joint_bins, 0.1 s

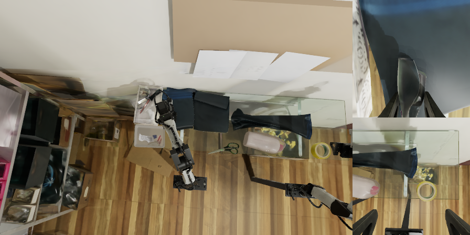R joints -13 76 98 -85 -7 -12, 268 -392 317, 47 2 -88, 2 -100 -1, 94. L joints 25 116 86 -46 12 24, 408 506 62, 30 -8 -95, -1 -100 8, 34. Camera 124 442 1499, 19 2 -98, 7 -100 0

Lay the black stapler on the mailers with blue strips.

128 128 128 128 128 128 255 128 128 128 128 128 128 0
